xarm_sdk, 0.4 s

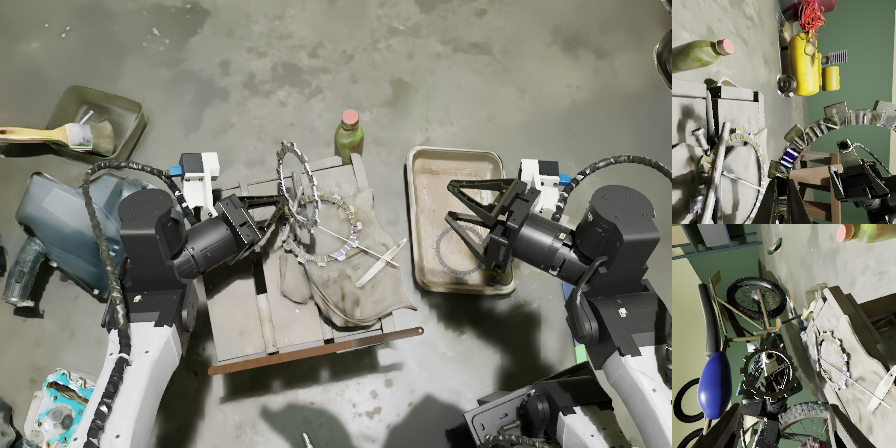R 299 -212 465, 79 54 -30, -36 1 -93, 61. L 397 -7 417, 28 -90 -33, -9 -37 92, 9. Camera 160 10 1094, 26 -11 -96, -37 -93 1
right.set_servo_cartesian([298.7, -212.3, 465.0, -107.6, 11.4, -58.9])
right.set_gripper_position(555)
left.set_servo_cartesian([397.2, -7.4, 416.8, 109.9, -10.6, 13.3])
left.set_gripper_position(79)

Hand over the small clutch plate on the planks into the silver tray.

right.set_servo_cartesian([294.7, -185.2, 516.9, -95.3, 7.0, -45.7])
right.set_gripper_position(557)
left.set_servo_cartesian([371.7, -46.1, 437.1, 99.0, -5.6, 9.0])
left.set_gripper_position(0)
